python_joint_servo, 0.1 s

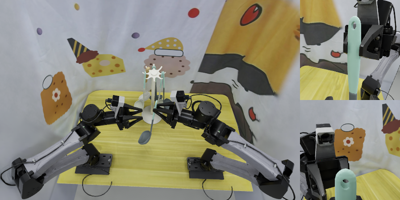R joints 52 46 48 -1 -21 11, 137 -22 391, 27 96 1, 94 -27 -19, 20. L joints -43 40 30 20 40 -19, 129 49 351, 12 -99 12, -97 -9 21, 39. Camera -165 0 926, 54 1 -84, 4 -100 1
right.servo_j([0.914, 0.803, 0.839, -0.022, -0.369, 0.186])
right.gripper.move(0.020)
left.servo_j([-0.748, 0.696, 0.530, 0.348, 0.705, -0.328])
left.gripper.move(0.039)

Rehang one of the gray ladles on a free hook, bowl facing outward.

right.servo_j([0.780, 0.908, 0.833, 0.180, -0.739, 0.268])
right.gripper.move(0.008)
left.servo_j([-0.756, 0.707, 0.563, 0.363, 0.696, -0.328])
left.gripper.move(0.040)
